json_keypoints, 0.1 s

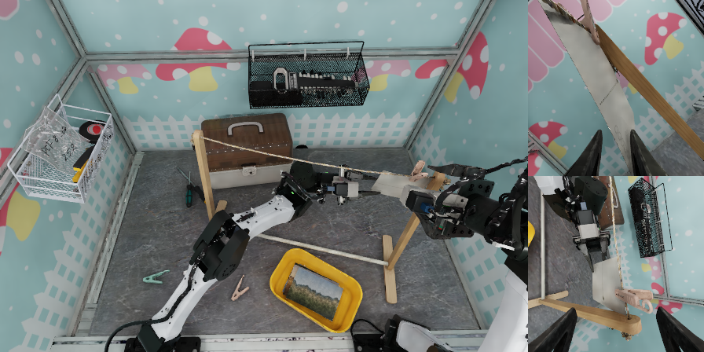R 205 -279 466, 80 30 -52, 59 -20 79, 86. L 315 -250 327, -28 -92 26, -74 3 -67, 31. Camera -112 34 930, 61 -1 -79, -1 -100 0
{"right": {"points": [108.7, -314.8, 528.8, 173.4, -268.9, 424.3, 235.7, -289.6, 507.7]}, "left": {"points": [348.1, -138.9, 295.6, 295.9, -249.0, 310.2, 334.0, -250.6, 344.5]}}

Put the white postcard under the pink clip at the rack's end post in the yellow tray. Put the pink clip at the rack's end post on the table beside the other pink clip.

{"right": {"points": [116.6, -310.4, 531.4, 188.7, -268.4, 430.2, 244.8, -285.7, 518.4]}, "left": {"points": [370.7, -143.7, 302.1, 319.4, -253.2, 319.0, 353.7, -255.2, 348.8]}}
